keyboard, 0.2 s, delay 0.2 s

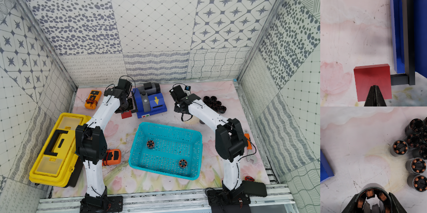R 132 876 574, 15 85 50, 97 -3 -24, 42. L -210 872 566, -7 94 32, 98 0 19, 2. Camera 995, -1 83 56, 100 1 0

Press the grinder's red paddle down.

R> d12 f18 w6 e2 x11 L> x1
